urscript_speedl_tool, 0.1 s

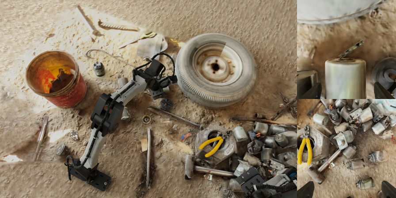R 357 745 15, 39 88 27, 58 0 -81, 94. L 70 1024 499, 43 89 16, 23 6 -97, 72. Camera 1072, 0 92 40, 100 0 0

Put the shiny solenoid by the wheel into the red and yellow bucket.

speedl(in_tool([0.000, 0.000, 0.000, 0.00, 0.00, 0.00]), a=5) # right
rq_move(0) # right
speedl(in_tool([-0.002, -0.002, 0.010, -0.04, -0.02, 0.03]), a=5) # left
rq_move(60) # left
